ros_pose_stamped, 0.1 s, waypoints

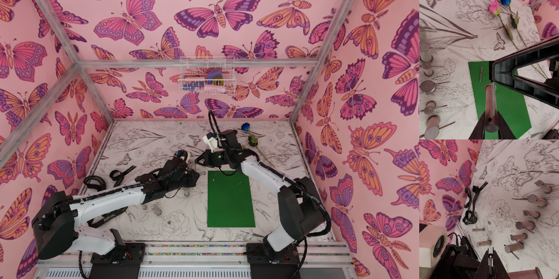R 315 -5 193, 19 84 -51, 33 -54 -78, 4. L 267 -1 157, 54 -54 -64, -21 -83 52, 13. Camera -126 -62 882, 63 1 -78, 0 -100 -1
right_pose: {position: {x: 0.3149, y: -0.0048, z: 0.1934}, orientation: {x: -0.862, y: -0.102, z: -0.164, w: 0.469}}
right_gripper: {position: 0.0044}
left_pose: {position: {x: 0.2670, y: -0.0013, z: 0.1574}, orientation: {x: 0.906, y: -0.018, z: 0.305, w: 0.294}}
left_gripper: {position: 0.0133}

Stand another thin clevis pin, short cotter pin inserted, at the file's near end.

right_pose: {position: {x: 0.3105, y: -0.0075, z: 0.1814}, orientation: {x: -0.868, y: -0.094, z: -0.162, w: 0.460}}
right_gripper: {position: 0.0000}
left_pose: {position: {x: 0.2662, y: -0.0004, z: 0.1573}, orientation: {x: 0.907, y: -0.016, z: 0.301, w: 0.293}}
left_gripper: {position: 0.0000}
